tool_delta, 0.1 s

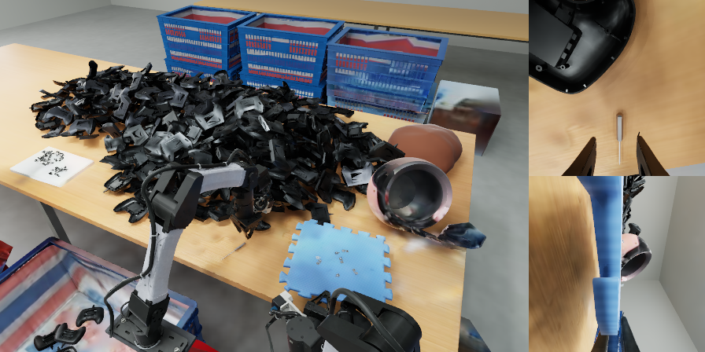R 156 761 496, 43 6 90, 3 -100 5, 8. L -64 802 758, -1 100 1, 67 1 -74, 34. Camera 855, 0 60 80, 100 0 0

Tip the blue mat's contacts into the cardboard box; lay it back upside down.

R460547523498511496492 L487503503498497502501
